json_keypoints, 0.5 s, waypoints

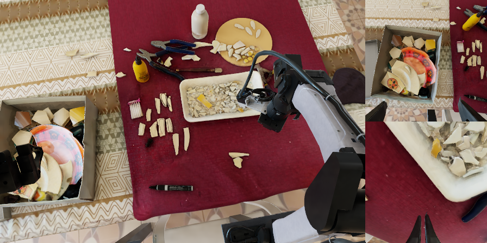R 321 -307 56, -3 -1 -100, 76 -65 -1, 4. L 273 281 315, 50 3 -87, 2 -100 -2, 92. Camera 153 -22 743, 30 -4 -95, -17 -98 -1
{"right": {"points": [324.5, -305.8, 176.4, 312.0, -299.8, 56.6, 330.0, -315.1, 56.3]}, "left": {"points": [213.8, 277.7, 418.9, 274.4, 225.1, 313.6, 272.5, 336.9, 316.1]}}

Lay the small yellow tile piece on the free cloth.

{"right": {"points": [379.2, -261.6, 193.8, 382.3, -242.2, 73.4, 400.7, -282.1, 75.5]}, "left": {"points": [213.8, 277.7, 419.0, 274.4, 225.1, 313.7, 272.5, 336.9, 316.2]}}
